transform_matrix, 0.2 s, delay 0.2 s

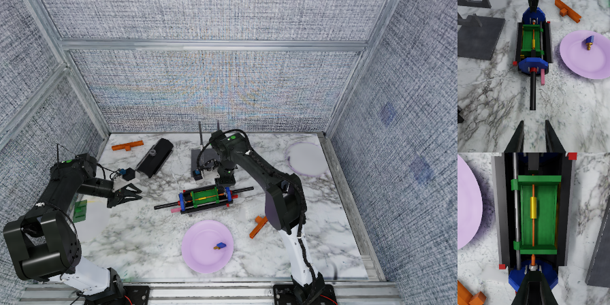R 358 -21 115, -5 26 -96, 98 22 1, 12. L 288 261 171, 18 -73 -66, -97 -24 0, 21. Camera -126 -51 887, 65 -1 -76, -1 -100 1
right matrix: -0.212 0.976 -0.047 0.358 0.941 0.217 0.261 -0.021 0.265 0.011 -0.964 0.115; gripper: 0.012
left matrix: 0.155 -0.972 0.177 0.288 -0.642 -0.236 -0.730 0.261 0.751 0.000 -0.660 0.171; gripper: 0.021

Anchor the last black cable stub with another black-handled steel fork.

right matrix: -0.218 0.974 -0.056 0.358 0.940 0.225 0.255 -0.027 0.261 0.003 -0.965 0.098; gripper: 0.000
left matrix: 0.154 -0.972 0.178 0.288 -0.642 -0.236 -0.729 0.261 0.751 -0.002 -0.661 0.171; gripper: 0.020
